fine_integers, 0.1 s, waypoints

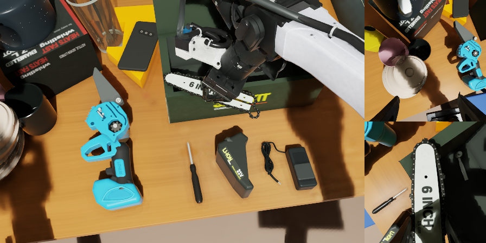R 361 -31 146, 10 38 -92, 91 -40 -7, 45. L 253 373 295, 45 -10 -89, -21 -98 1, 74. Camera -1 -1 711, 45 4 -89, 3 -100 -4
36114,-3100,14646,-23835,-15310,-4257,4476,25301,37319,29499,29814,-3075,7217,7431

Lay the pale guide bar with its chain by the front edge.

34044,-1610,16386,-24772,-13965,-4734,3787,25365,37303,29549,29810,-3151,7152,7390
